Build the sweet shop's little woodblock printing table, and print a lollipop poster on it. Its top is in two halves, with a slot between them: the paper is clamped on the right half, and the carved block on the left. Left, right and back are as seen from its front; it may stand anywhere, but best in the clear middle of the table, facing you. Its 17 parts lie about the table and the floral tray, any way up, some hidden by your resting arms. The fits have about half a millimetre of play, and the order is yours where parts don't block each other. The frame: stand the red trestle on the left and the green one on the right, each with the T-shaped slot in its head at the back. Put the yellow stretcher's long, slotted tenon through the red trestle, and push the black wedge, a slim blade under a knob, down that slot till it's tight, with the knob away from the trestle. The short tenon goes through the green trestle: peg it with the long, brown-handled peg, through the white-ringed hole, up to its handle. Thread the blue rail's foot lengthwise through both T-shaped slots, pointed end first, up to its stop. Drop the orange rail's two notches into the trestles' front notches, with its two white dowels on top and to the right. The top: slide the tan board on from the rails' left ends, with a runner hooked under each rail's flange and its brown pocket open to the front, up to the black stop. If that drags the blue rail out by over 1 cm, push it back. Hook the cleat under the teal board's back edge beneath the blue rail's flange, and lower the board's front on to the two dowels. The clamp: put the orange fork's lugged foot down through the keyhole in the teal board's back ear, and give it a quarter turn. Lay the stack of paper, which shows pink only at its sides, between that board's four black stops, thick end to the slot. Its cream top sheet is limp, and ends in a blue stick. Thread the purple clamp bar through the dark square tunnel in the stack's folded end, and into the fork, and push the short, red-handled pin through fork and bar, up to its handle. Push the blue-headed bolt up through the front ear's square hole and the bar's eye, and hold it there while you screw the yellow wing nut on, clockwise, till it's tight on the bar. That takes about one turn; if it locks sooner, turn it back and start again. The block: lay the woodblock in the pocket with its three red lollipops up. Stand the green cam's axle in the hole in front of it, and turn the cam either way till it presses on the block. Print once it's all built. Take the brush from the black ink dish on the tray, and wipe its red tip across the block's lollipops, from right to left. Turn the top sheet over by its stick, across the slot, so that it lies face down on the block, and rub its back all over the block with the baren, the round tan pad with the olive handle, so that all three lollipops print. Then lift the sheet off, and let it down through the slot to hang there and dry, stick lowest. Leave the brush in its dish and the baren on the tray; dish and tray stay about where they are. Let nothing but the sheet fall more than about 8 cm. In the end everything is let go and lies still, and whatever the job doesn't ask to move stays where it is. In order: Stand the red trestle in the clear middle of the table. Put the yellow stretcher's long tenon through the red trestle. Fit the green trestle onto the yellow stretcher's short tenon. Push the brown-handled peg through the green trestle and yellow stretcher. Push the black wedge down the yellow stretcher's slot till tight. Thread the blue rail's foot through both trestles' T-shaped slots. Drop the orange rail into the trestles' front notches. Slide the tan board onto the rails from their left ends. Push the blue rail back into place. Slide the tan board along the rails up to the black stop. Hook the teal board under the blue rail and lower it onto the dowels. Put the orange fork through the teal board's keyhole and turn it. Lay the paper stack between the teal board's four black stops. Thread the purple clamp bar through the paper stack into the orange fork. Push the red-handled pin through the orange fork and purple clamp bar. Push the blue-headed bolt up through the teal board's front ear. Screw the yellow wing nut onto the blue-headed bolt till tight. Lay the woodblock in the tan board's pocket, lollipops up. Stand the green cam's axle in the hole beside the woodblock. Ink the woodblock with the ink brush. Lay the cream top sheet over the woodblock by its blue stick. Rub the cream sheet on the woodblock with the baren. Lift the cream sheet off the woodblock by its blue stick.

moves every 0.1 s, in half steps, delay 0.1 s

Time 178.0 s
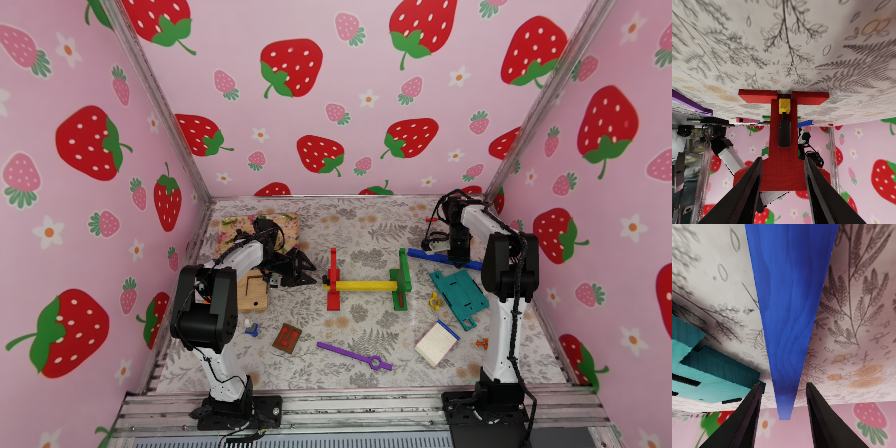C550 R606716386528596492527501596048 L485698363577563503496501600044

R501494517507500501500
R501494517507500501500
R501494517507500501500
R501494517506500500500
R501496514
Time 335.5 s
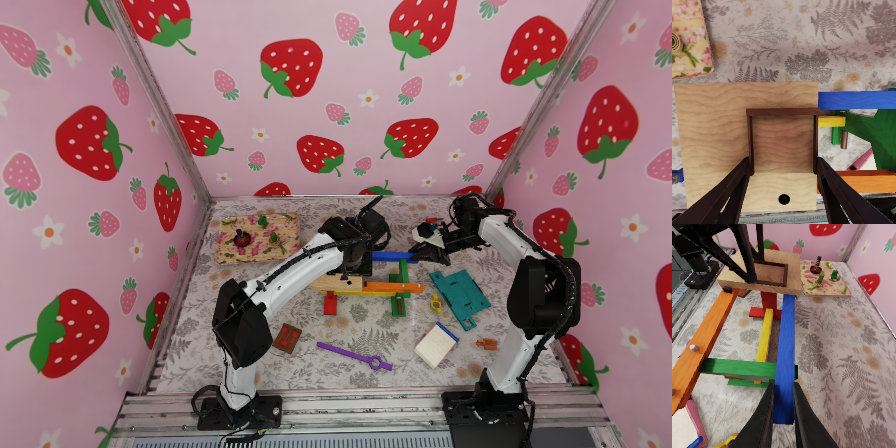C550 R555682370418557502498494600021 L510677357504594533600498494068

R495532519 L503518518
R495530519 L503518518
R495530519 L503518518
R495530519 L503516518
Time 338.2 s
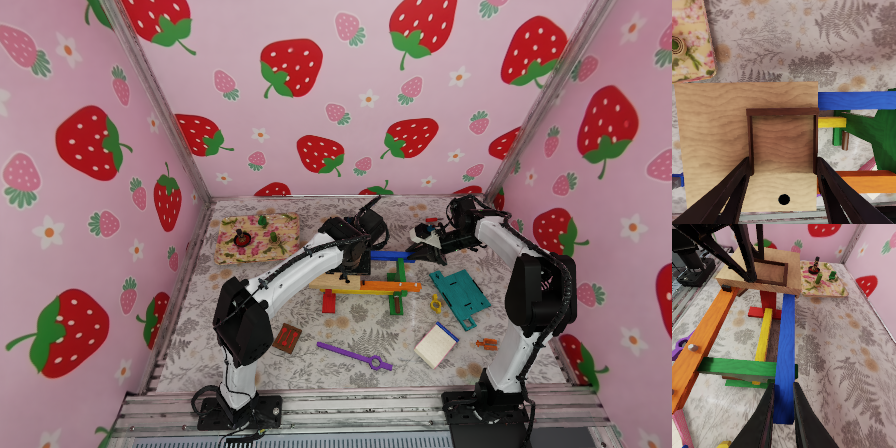C550 R554684372417556503498492600021 L509678359502594534600500494068

R503512503 L509512492
R503512503 L515512492503502497490
R504512501 L518510491
R504512501 L521510491502502494490
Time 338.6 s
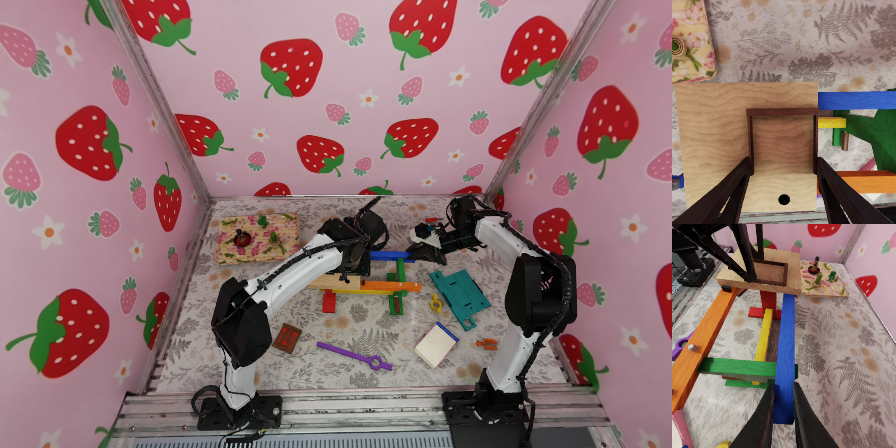C550 R554684373417556503498492600021 L509678359503594535600499494068

R504512501 L521510491502504494490
R503512500 L522510490502506494490
R503512500 L523510491501504496490
R503512500 L525508492501500496490
R503512500 L526508491
R503512500 L529510490501504496490
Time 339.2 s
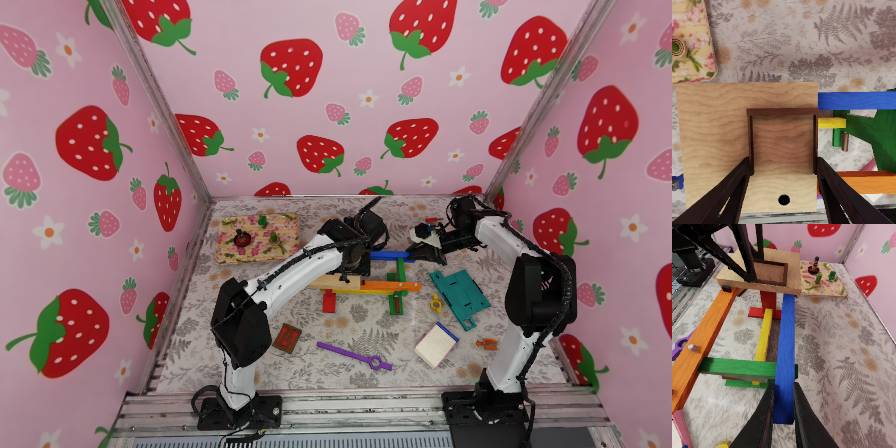C550 R554684373417556503498492600021 L509678359502593536600500494068

R503512500 L529510490501504496490
R503512500 L527510489500504494490
R503512500 L527510489500504494490
R503512500 L527510489500504494490
R503512500 L527510489500504494490
R503512500 L527510489500504494490
R503512500 L527510489500504494490
R503512500 L527510489500504494490
R503512500 L527510489500504494490
R503512500 L527510489500504494490
R503512500 L527510489500504494490
R503512500 L527510489500504494490
R503512500495500496490 L527510489500504494490
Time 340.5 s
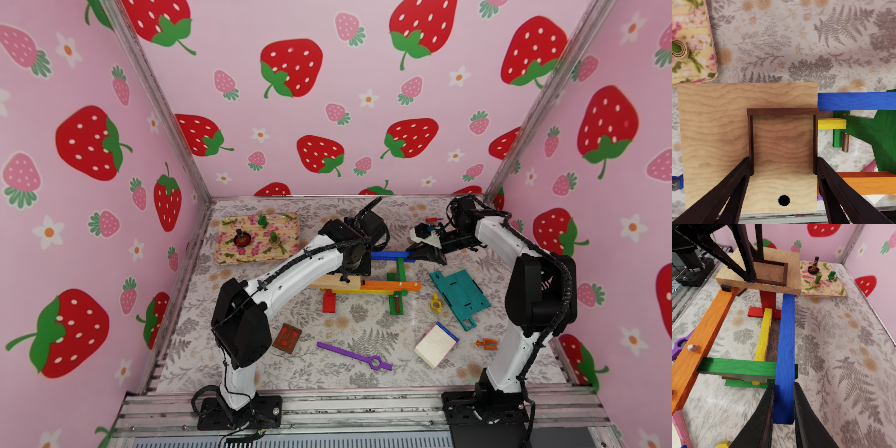C550 R554684373417556504499491600021 L509678359502593536600500495067

R503512497 L521508494
R501512496 L513504498500502497490
R501512496 L514504496
R501512493 L510502498
R501512490494500498490 L504500501500502500490
R501512490 L505502497
R502512491 L506504492498502499490
R501512490494500498490 L506506490
R501512490 L506508487496502499490
R501512490 L506510484
R502512491 L505512481494502498490
R501512490494500498490 L505510481494502498490
R502512491 L505510481494502498490
R502512491 L505510481494502498490
R501512490 L505510481494502498490
R501512490 L505510481494502498490
R501512490 L505510481494502498490
R502512491 L505512481494502498490
R502512491 L505510481494502498490
R502512491 L505510481494502498490
R502512491 L505510481494502498490
R501512490 L505510481494502498490
R501512490 L505510481494502498490
R502512491494500498490 L505510481494502498490
R501512490 L505508488496502499490
R501512490494500498490 L504506493
R502512491 L504504498498502499490
R501512490 L504502501
R502512491 L504502501500502500514
R502512491 L504502501500502500507
R502512491 L504502498
R502512491494500498490 L507530454476510501500
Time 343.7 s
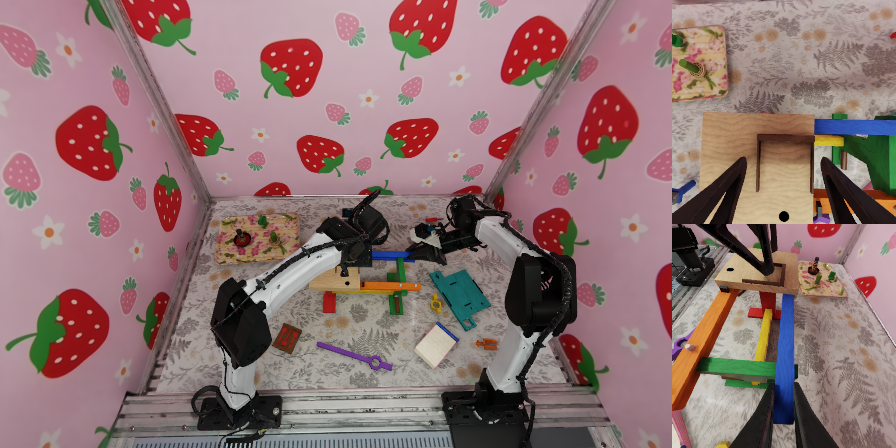C550 R554684373417556504498491600020 L508672369500585552600500501074

R502512491494500498490 L512550424462516502500
R502512491494500498490 L510554422459516502500
R502512491493500496490 L509554424459514502500
R502512491493502496490 L510546430462514499500
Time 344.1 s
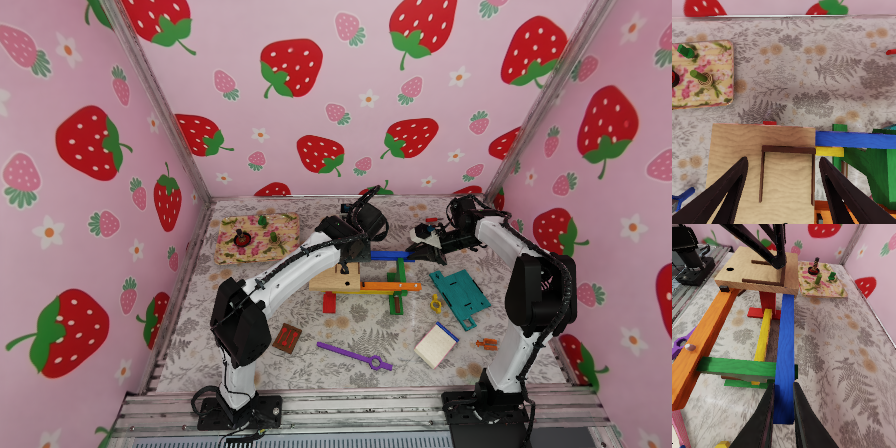C550 R554684373417556504498490600020 L508673368499586550600502500074

R502512491493500496490 L506536443466510497500
R502512491493500496490 L506528455473508495500
R502512491493502496490 L506518468480506496500
R502512491493502496490 L508512478487504494500
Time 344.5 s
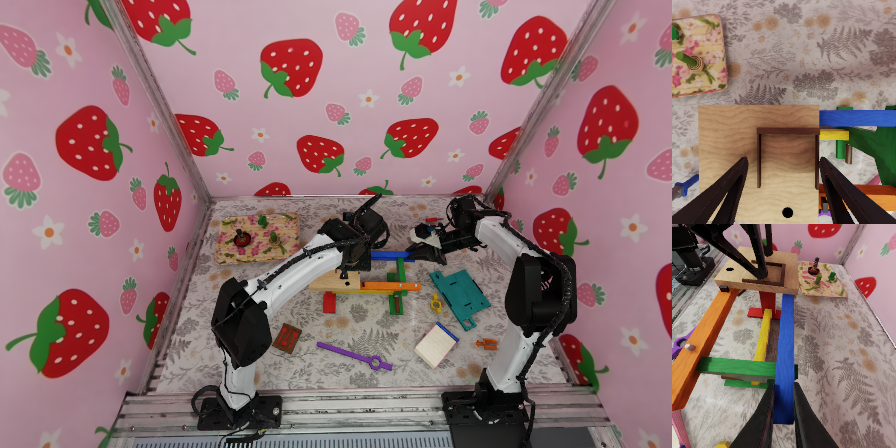C550 R554684373417556504498490600020 L508677362499591541600502496074

R502512491493500496490 L507506488491502495500
R502512491493500496490 L507504495495502496500
R502512491493500496490 L504500498
R502512491493502496490 L503498503
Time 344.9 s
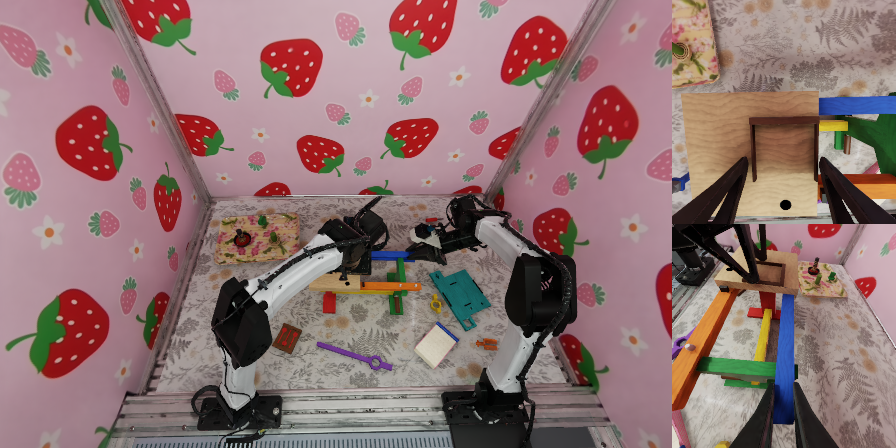C550 R554684373417556504498490600020 L509678360502593536600500494074

R502512491493502496490 L502496504
R502512491493502496490 L500496506
R502512491493500496490 L499496504
R502512491493500496490 L499496504
R502512491493502496490 L499496504
R502512491493502496490 L499496504
R502512491493500496490 L499496504
R502512491493500496490 L502496504
R502512491493502496490 L507496501
R502512491493502496490 L513496500
R502512491493500496490 L513496500
R502512491493500496490 L516496500
R502512491493502496490 L514496499
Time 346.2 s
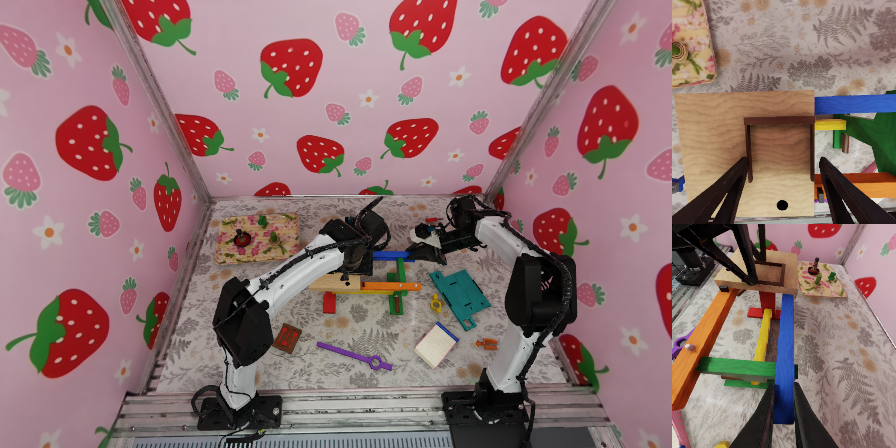C550 R554684373417556504498490600020 L510678360502593537600501494074

R502512491493502496490 L517496499503500497500
R502512491493500496490 L519496495
R502512491493500496490 L522496495
R502512491493500496490 L525496495501498493500
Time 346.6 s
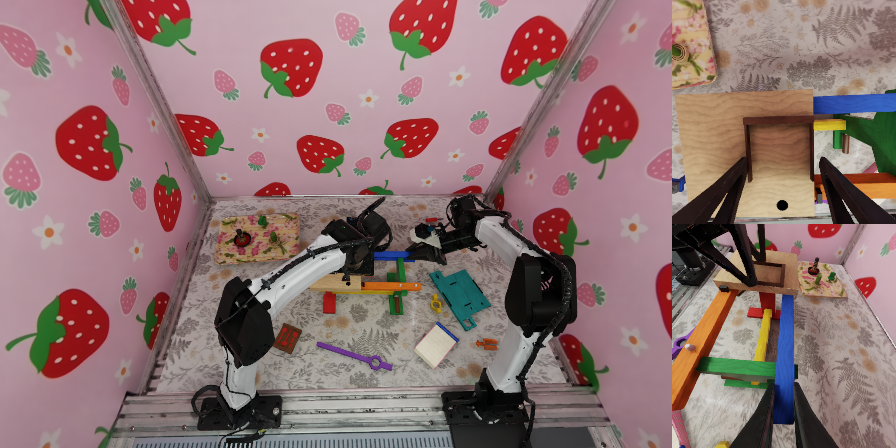C550 R554684373417556504498490600020 L511678360501593537600501493074

R502512491493502496490 L524496497501498493500
R502512491493502496490 L518496497500498494500
R502512491493500496490 L518496497
R502512491493500496490 L515498497
